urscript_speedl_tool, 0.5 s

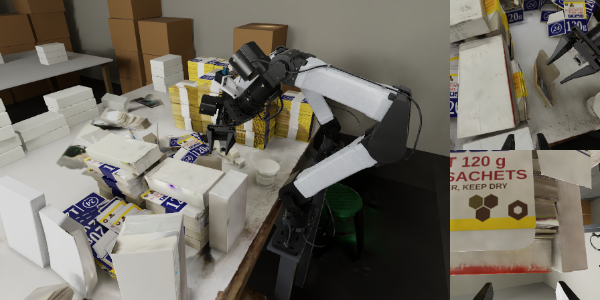R -21 511 852, -15 54 -83, 98 -3 -20, 54. L 12 335 712, -48 75 45, 68 0 73, 19. Camera 715, 0 51 86, 100 0 0

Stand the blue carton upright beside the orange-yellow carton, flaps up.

speedl(in_tool([0.027, -0.021, -0.056, 0.07, 0.40, -0.85]), a=5) # right
rq_move(110) # right
speedl(in_tool([0.000, 0.000, 0.000, 0.00, 0.00, 0.00]), a=5) # left
rq_move(201) # left
